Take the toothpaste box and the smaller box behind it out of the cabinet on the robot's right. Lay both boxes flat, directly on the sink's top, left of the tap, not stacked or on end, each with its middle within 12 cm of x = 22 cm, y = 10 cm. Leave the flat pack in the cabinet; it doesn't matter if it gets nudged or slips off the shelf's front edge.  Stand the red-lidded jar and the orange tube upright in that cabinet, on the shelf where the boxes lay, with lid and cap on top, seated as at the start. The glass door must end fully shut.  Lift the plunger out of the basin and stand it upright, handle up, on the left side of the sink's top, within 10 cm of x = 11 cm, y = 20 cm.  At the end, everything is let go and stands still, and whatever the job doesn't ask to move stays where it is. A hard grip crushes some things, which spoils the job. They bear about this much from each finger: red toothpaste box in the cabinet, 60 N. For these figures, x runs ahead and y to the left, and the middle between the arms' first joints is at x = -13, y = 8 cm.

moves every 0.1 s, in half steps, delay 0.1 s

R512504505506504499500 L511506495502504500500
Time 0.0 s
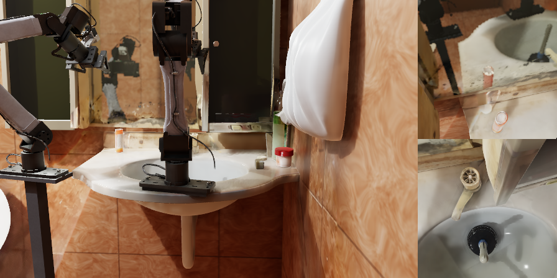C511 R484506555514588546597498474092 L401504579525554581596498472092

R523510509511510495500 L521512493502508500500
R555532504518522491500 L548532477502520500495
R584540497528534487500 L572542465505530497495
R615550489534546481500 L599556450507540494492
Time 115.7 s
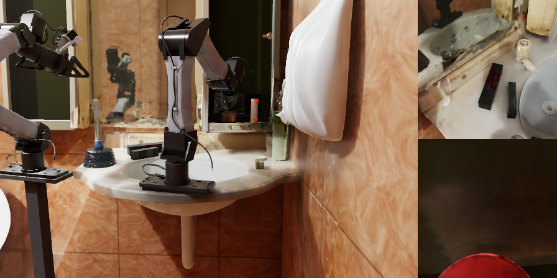C511 R520543593505549587600502493061 L399507553566543561567501426059

R512508497488510495490
R514508497488510495490
R514508497489510497490
R514508497489510497490
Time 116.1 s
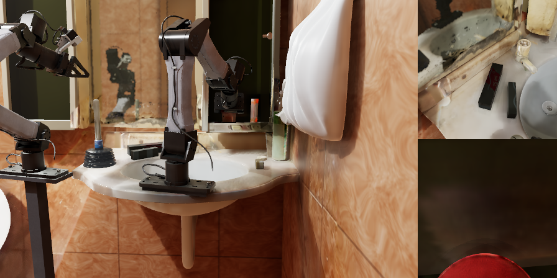C511 R520543593505551586600501493061 L399507553566543561567501426059

R511508495491508496490
R511506495493508498490
R511506495495506497490
R511506495498504499490
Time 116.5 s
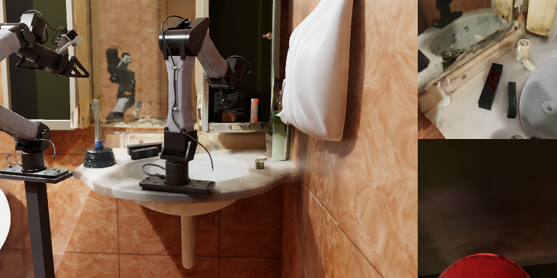C511 R520543594507553585600500492061 L399507553566543561567501426059

R507506496
R505506497
R503506497
R501506498
R501506498
R501506498
R501506498
R501506498
R501506498
R501506498
R501506498
R501506498
R501506498498502500516
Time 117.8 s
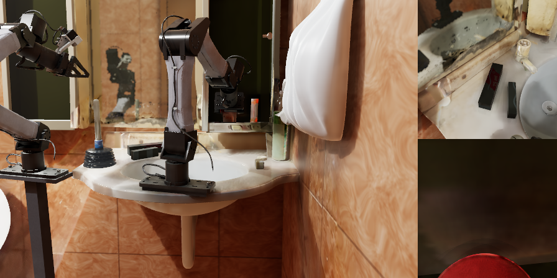C511 R521543593508553584600499491061 L399507553566543561567501426059

R501506496498502500516
R496504483498498500511
R485484475503494503500
R480460445507492502500
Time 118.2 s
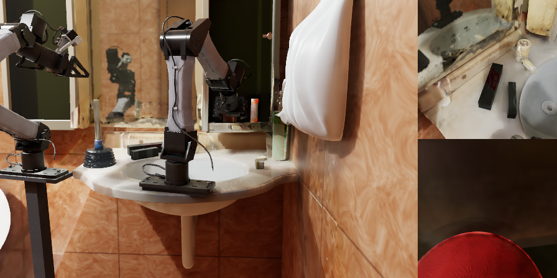C511 R522550590510559580599499488075 L399507553566543561567501426059

R473436420511490501500
R461406396516486498500
R450388393522482496500
R441370391529478493500
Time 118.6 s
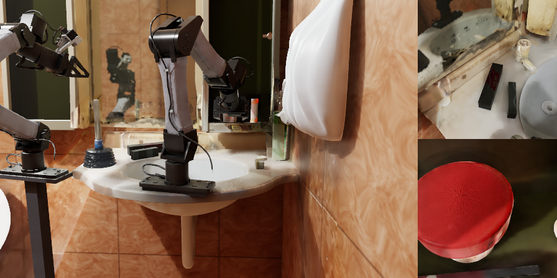C511 R522543574514559579599496485075 L399507553566543561567501426059

R436362388532474488500
R440362385532474479493
R441366383532476471493
R449372383528480456492
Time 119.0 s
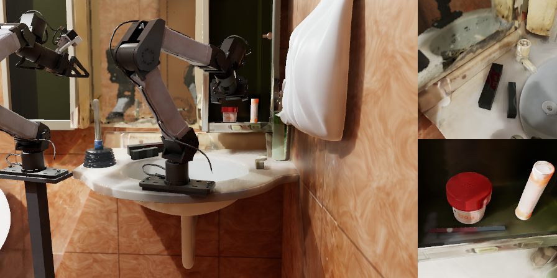C511 R520524554521547586598485484069 L399507553566543561567501426059

R458370385523484438500
R469364394514488418495
R478354405506490401500
R486350423490486389494
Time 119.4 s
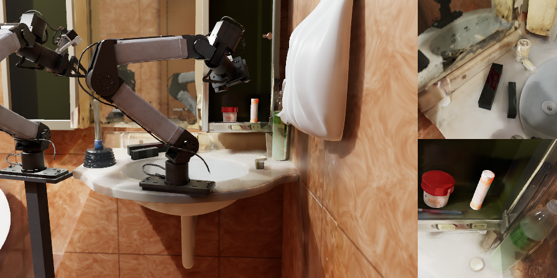C511 R524509532543533584585454475063 L399507553566543561567501426059

R492352436477484380495
R512354460466470377493
R535362476458460377495
R546380501464446394495
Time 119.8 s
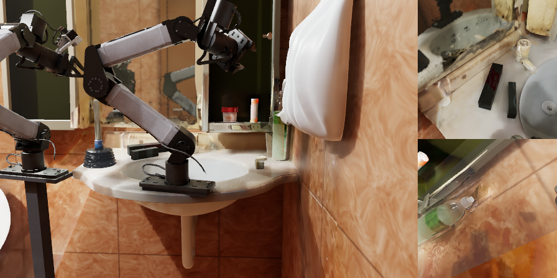C511 R531492519560521577552417482055 L399507553566543561567501426059

R544392518471440404500
R513406528484444422500
R491410529492454436500
R470422526498464451500
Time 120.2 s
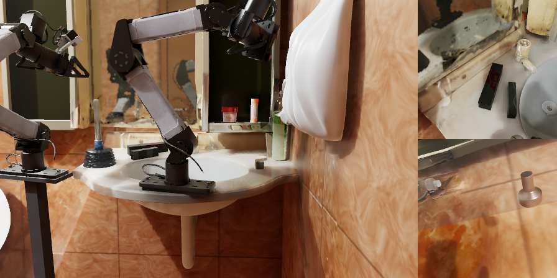C511 R547486518550517585526404505052 L399507553566543561567501426059

R461422525500470459500
R462434522502474468500
R464442522504476476500
R462446520505478480500
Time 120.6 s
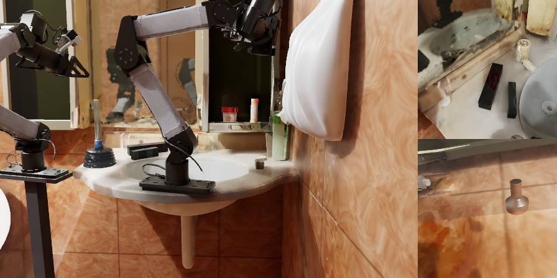C511 R547483518547515587516402508052 L399507553566543561567501426059

R462448520505480480500
R459448519508480482500
R459448519508480482500
R461452516506482484500
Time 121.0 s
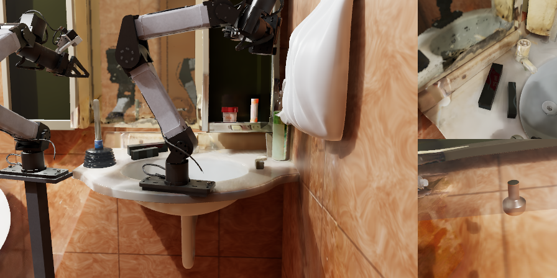C511 R547481519545513588513401508052 L399507553566543561567501426059

R466462513505486488500
R474476511505490495500
R485492506504494499500
R495502503
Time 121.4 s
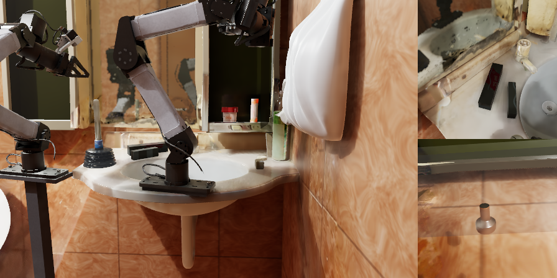C511 R543476520541509591506400507052 L399507553566543561567501426059

R502506501
R504508501
R504510501
R504510499
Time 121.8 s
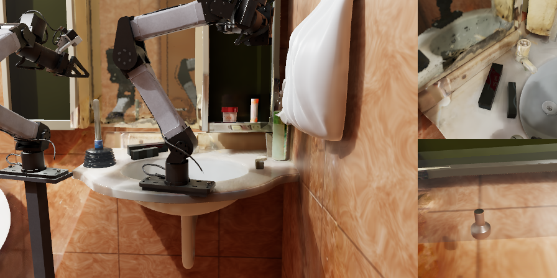C511 R542475520540508591506400506052 L399507553566543561567501426059

R506510499
R506510499
R504508499
R504506499
R504504499
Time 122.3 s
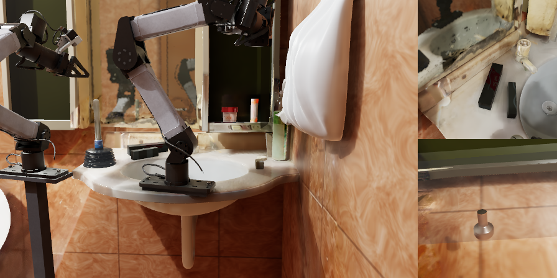C511 R542476521540508591506400506052 L399507553566543561567501426059

R504502499
R503502497
hold
R511500510498498499500
R516500521497494495500
R524502537496486493500
R532500545498482490500
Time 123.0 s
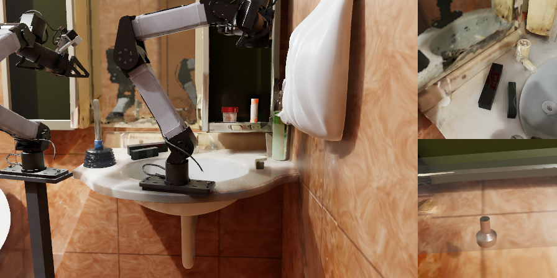C511 R543477523537509593507400506052 L399507553566543561567501426059

R531498548498480490500
R526490545497480488500
R518482539498482486500
R515480535498482486500
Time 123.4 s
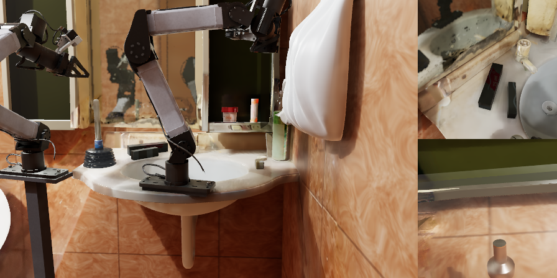C511 R547480532524510597507401508052 L399507553566543561567501426059

R511484526499486488500
R509484518499488490500
R505484511502490491500
R502484508502492491500
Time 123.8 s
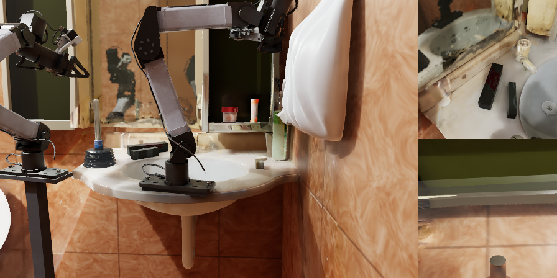C511 R548480535519510598505401509052 L399507553566543561567501426059

R500484506502494491500
R499484504502494491500
R499484504502494493500
R500484502500494494500
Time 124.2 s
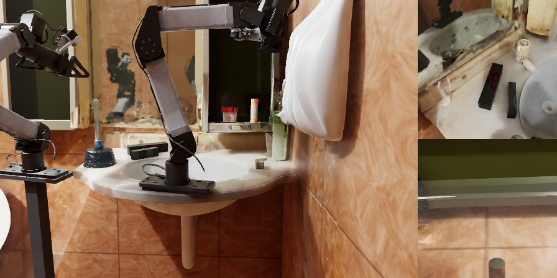C511 R549479536519510598504401509052 L399507553566543561567501426059

R499486502501494496495
R499488502501494496495
R494496501502496500493
R494498501500496500493
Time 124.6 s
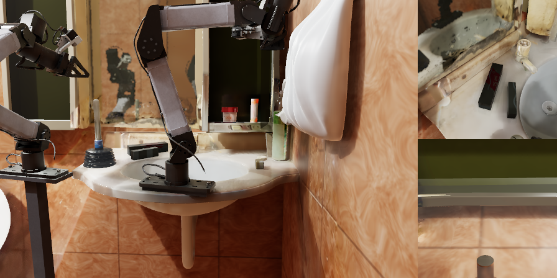C511 R549478536518509598501400509047 L399507553566543561567501426059

R496500501500498502493
R498500500500498502493
R500504500500500502493
R500504500499500502493
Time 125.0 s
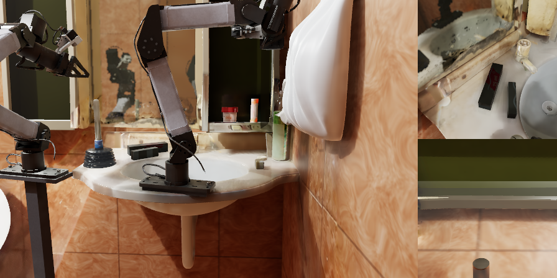C511 R549477536517508598500400508036 L399507553566543561567501426059

R500504500499500502493
R500504500499500502493
R500502500500500502493
R500500500500502502493
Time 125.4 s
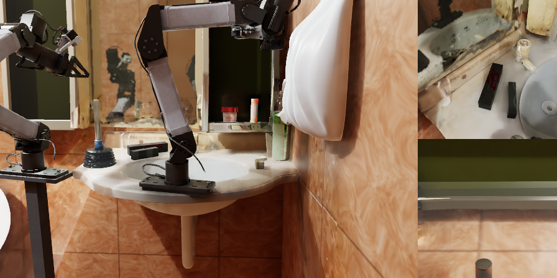C511 R549478536516509598501400509026 L399507553566543561567501426059

R500500500500500500493
R500500500500502502493
R502502500500502502493
R502502500500502502495
